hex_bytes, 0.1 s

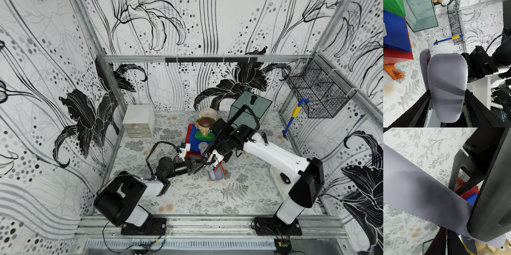R 96 708 399, -33 93 15, -76 -36 54, 5. L 53 700 367, 96 -3 28, 3 -98 -20, 55. Camera 901, -1 77 63, 100 1 0

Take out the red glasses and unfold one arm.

80681F7B37F77FE7FEFFF800800800800800800941
